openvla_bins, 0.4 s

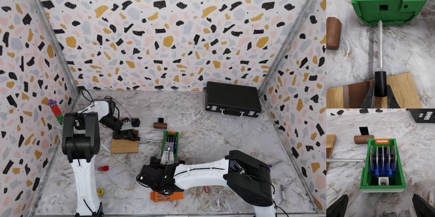R 21 214 841, 8 -31 95, 99 11 -5, 95. L -144 143 943, 65 55 52, -11 75 -66, 17. Camera 848, 3 -66 -75

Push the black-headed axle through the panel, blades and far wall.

127 127 128 129 126 130 248 128 128 127 128 129 128 0
